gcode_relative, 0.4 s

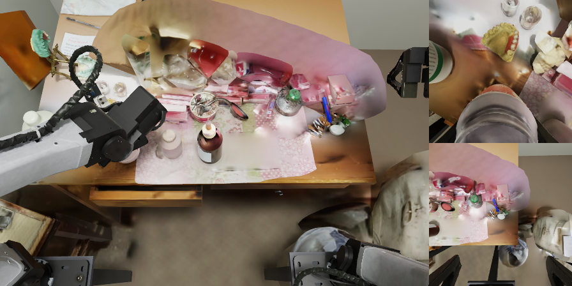R 270 -360 324, 48 -2 -87, -2 -100 1, 93. L 281 162 81, 44 24 -86, 48 -88 0, 63. Camera 1 -25 720, 38 -3 -92, -2 -100 3

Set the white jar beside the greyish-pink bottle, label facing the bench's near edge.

T2 G91 G1 X3.6 Y-0.3 Z17.4 A0.1 B0.2 C-1.8 S22.3
